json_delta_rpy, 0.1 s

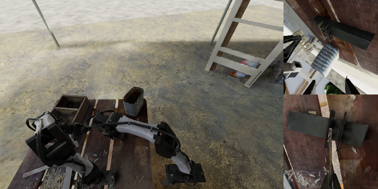R 216 182 124, 21 19 -96, -19 -95 -23, 3. L 241 333 157, 30 -74 -60, 47 66 -58, 38. Camera -91 14 849, 66 -3 -75, -3 -100 1

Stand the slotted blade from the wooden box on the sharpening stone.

{"right": {"position": {"x": 1.9, "y": -9.8, "z": -5.1}, "rotation": {"roll": -2.6, "pitch": 2.4, "yaw": -1.6}, "grip": 0.00}}
